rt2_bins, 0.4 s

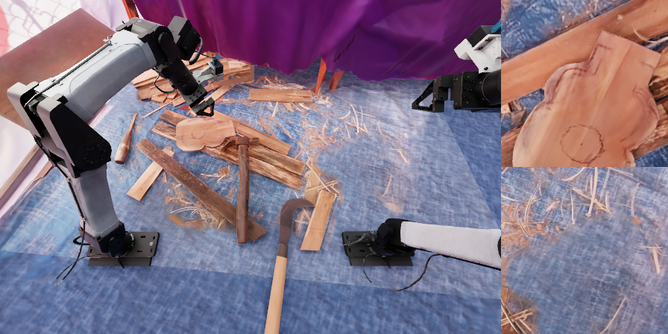R 275 -427 307, 47 1 -88, 0 -100 -1, 95. L 420 158 163, 21 -20 -96, -80 -59 -5, 95. Camera -34 1 616, 44 0 -90, 0 -100 0

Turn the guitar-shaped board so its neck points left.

0 128 128 128 128 128 128 0 140 101 90 133 138 75 0
